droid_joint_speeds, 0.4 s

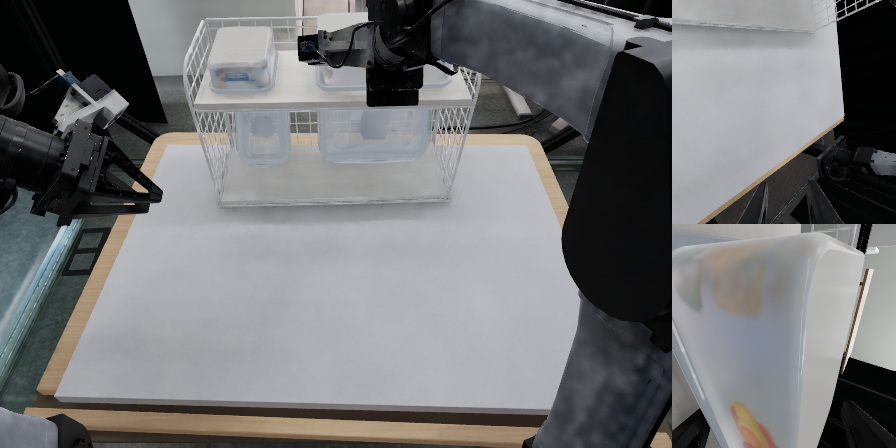R joints 21 104 93 -26 16 -79, 508 -86 250, 81 1 -58, 58 3 81, 93. L joints 18 85 75 -83 47 25, 267 189 212, 19 -71 -68, -18 -71 68, 30. Camera -67 -29 556, 66 2 -75, 2 -100 -1

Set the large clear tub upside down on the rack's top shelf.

[0.12, -0.45, -0.25, -0.20, 0.08, 0.11, 0.01, 0.00, 0.00, 0.00, 0.00, 0.00, 0.00, 0.68]
